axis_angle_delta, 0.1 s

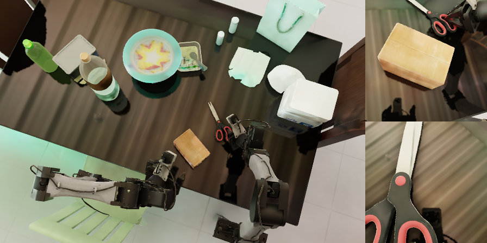R 405 -153 14, 42 50 -75, 76 -66 -1, 22. L 155 28 216, 65 -30 -70, -21 -96 21, 91. Camera 100 -29 1249, 22 7 -97, 31 -95 0

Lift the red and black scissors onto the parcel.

right position: 0.6 0.1 -0.1; rotation: -0.79 -0.57 -0.22 0.3; gripper: 2.0
left position: 0.0 0.0 0.0; rotation: 0.14 -0.86 0.50 0.1; gripper: 9.2
